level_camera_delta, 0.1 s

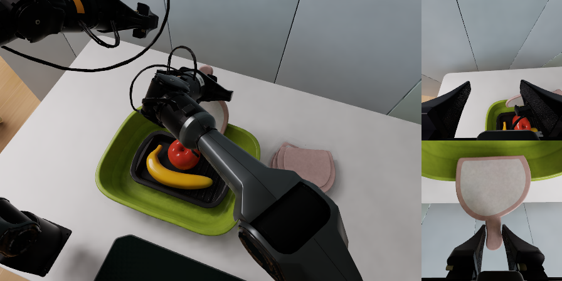R -16 516 429, 27 68 69, -93 0 36, 33. L -153 375 476, 37 63 68, 91 -7 -42, 94. Camera 700, 0 88 47, 100 0 0

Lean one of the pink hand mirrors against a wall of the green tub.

R500501499500500500467 L500500500500500500499
